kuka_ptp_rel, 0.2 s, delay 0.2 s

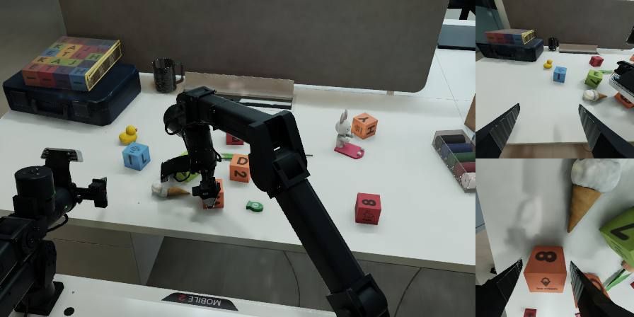R joints 48 143 133 -82 7 -56, 326 43 34, 2 -9 -100, 96 27 -1, 74. L joints -2 4 1 -12 1 -1, 238 300 106, 96 -1 -28, 0 -100 3, 88. Camera -461 -166 762, 78 14 -61, 17 -98 0

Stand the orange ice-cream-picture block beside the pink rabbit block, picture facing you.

R: PTP_REL {A1 -0.09, A2 -0.14, A3 -0.27, A4 0.11, A5 -0.38, A6 -0.21}
R: GRIP(34.3)
